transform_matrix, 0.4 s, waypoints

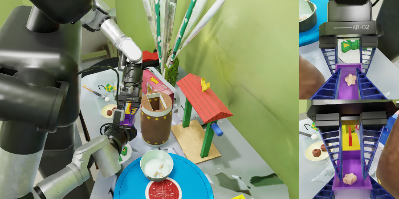R 200 91 81, 31 86 -40, 94 -35 -1, 52. L 200 87 111, -29 -76 -58, -94 35 1, 31. Camera 169 -611 851, 14 73 -67, 98 -19 0
right matrix: 0.144 0.939 0.314 0.200 0.374 -0.345 0.861 0.091 0.916 -0.007 -0.400 0.081; gripper: 0.052
left matrix: -0.193 -0.938 -0.286 0.200 -0.546 0.345 -0.763 0.087 0.815 0.009 -0.580 0.111; gripper: 0.031

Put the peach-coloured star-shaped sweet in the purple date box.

right matrix: 0.144 0.939 0.313 0.200 0.378 -0.344 0.859 0.091 0.914 -0.006 -0.405 0.081; gripper: 0.011
left matrix: -0.407 -0.861 -0.306 0.192 -0.636 0.507 -0.581 0.135 0.656 -0.042 -0.754 0.195; gripper: 0.037
